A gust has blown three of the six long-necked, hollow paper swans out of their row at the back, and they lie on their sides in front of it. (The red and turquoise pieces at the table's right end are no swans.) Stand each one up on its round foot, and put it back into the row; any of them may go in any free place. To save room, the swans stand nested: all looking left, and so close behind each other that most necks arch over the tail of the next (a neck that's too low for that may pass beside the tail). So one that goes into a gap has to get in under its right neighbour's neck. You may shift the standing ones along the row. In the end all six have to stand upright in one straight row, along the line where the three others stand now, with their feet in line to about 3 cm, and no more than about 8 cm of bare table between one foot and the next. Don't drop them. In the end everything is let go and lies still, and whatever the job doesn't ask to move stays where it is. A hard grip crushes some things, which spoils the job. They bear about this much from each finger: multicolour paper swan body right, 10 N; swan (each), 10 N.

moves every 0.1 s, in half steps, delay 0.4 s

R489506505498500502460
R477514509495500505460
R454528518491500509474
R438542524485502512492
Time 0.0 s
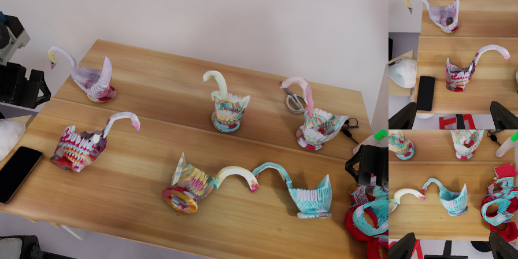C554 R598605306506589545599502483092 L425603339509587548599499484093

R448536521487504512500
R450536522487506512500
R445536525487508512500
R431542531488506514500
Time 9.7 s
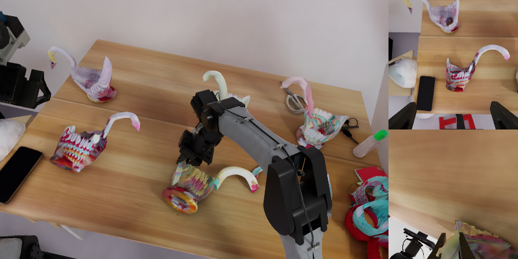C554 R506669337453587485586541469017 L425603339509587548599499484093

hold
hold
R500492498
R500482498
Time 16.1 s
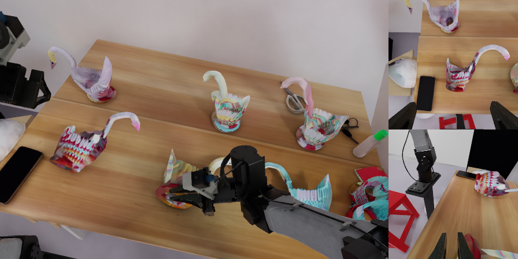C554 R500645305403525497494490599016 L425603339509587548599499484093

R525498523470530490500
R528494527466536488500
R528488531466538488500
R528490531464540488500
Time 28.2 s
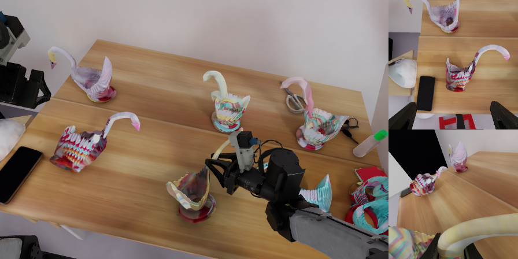C554 R524644329420524555560531574028 L425603339509587548599499484093

R508506481509482511500
R510512485505484509500
R510512487501484510500
R508510487499486508500
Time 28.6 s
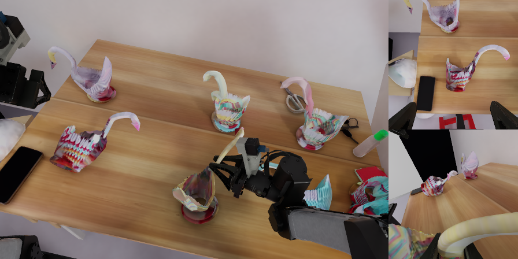C554 R526644328413512547548524584028 L425603339509587548599499484093

R507510489495488507500
R503508492493492505500
R501506494492494503500
R503506496492496503500
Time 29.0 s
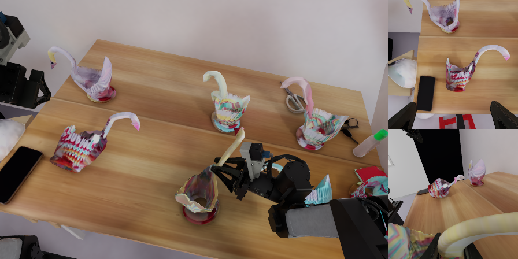C554 R527644326409505542542519589028 L425603339509587548599499484093

R504504498494498501500
R502504498
hold
hold
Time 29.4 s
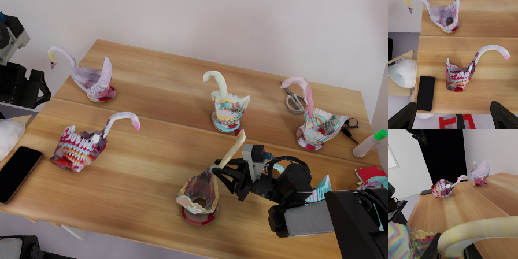C554 R527645325407502538538520591028 L425603339509587548599499484093

hold
hold
hold
hold
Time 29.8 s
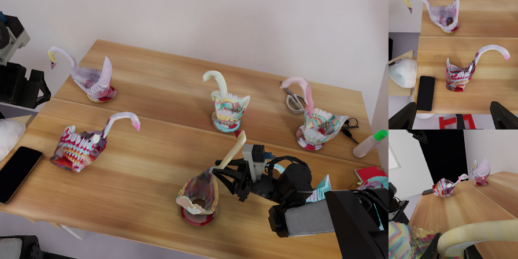C554 R528645325407502537537521591028 L425603339509587548599499484093

hold
hold
R507500495
R513504488
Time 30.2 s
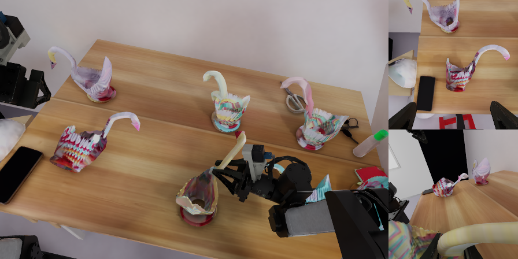C554 R528645325407503537537522590028 L425603339509587548599499484093

R516506484
R514504482
R512504482
R508502487
R508502487
R508504487
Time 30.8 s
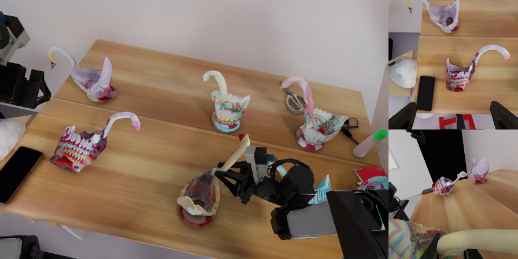C554 R530646324408503538538523590028 L425603339509587548599499484093

R509504489
R507502493
R503502496
R502502498
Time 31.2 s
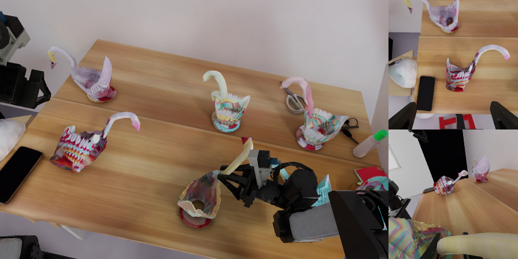C554 R531647322407503538537523590028 L425603339509587548599499484093

hold
hold
hold
hold
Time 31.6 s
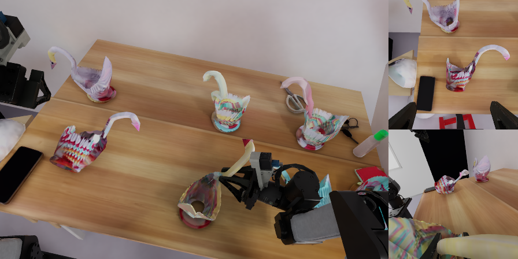C554 R532647321407503537537523590028 L425603339509587548599499484093

hold
hold
R502502502500500500524 L510504499500504498460
R502502502500500500524 L520508498500508498460
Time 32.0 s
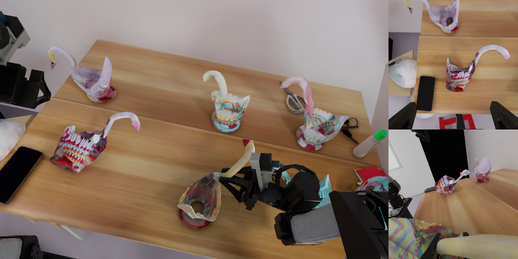C554 R532647320407503537536523590028 L425603339509587548599499484093

R500498502502500500512 L541516493501518494481
R500494502 L559522491501528492500
R508496499501500496500 L577526484503536490500
R517498494501500492500 L587528483502542488500
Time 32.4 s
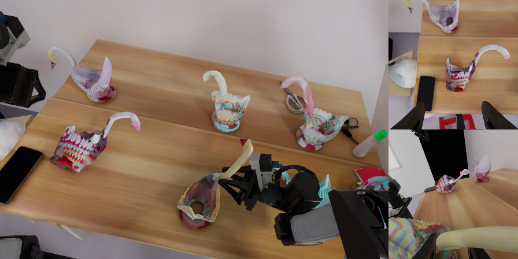C554 R532648320407503537536523590045 L425603339509587548599499483062

R517490494505500491500 L571522485501534488500
R523482489512498486500 L571522485501534488500
R531490486510498481500 L579524484502538488500
R529482488516498482500 L568520483501534488500
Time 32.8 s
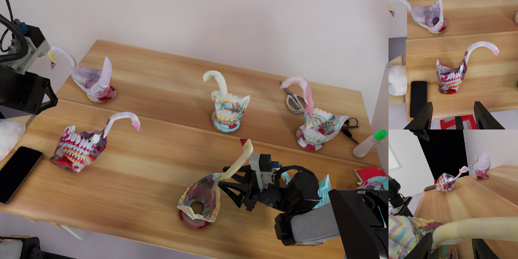C554 R533650320407505537537527589051 L434607338518587546596496471053

R534472496525498475500 L570522481501536488500
R541474503518500470500 L576522482502538488500
R536466514529498472500 L568522481501534488500
R536460530534502466500 L570522479501536488500
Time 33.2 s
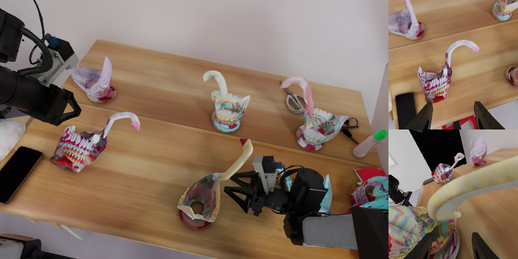C554 R537653318408515537540534585051 L444611337528586543590492456053

R538472532520506463500 L578524480502538488500
R534474532518508468500 L568522481501534488500
R539474539516510464500 L570526479499536488500
R541478535504512463500 L576530482499538488500
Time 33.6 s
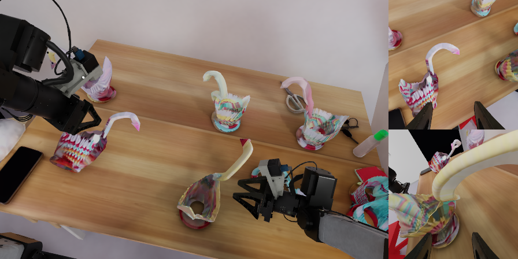C554 R544655314411528536544535583051 L456615335541584537579488440053

R537476536506512467500 L568530481497534490500
R539474539506514465500 L568534479495536491500
R543478535500516464500 L576534480497540488500
R538478534500514470500 L566530482497534490500
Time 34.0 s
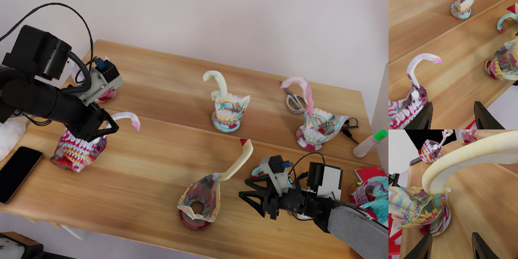C554 R548655315416540537550530581051 L465617334549581533569486429053

R541478535500514468500 L568534477495536491500
R542478533496516464500 L574530477499540488500
R538478532498514468500 L566528478497536488500
R538480534496514468500 L567532476497538488500
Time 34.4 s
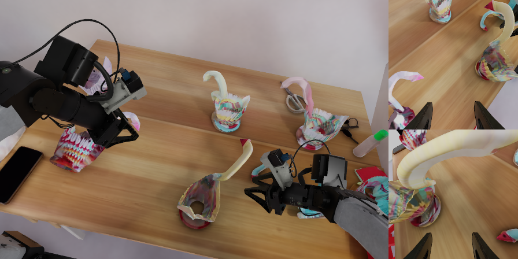C554 R553656318427557539561527575051 L477622332559578522553484416053

R540484529492516467500 L574532477497540488500
R534484530494514470500 L566528476497536490500
R534490530490516469500 L567528476497536488500
R534494528484518468500 L576520480502540484500
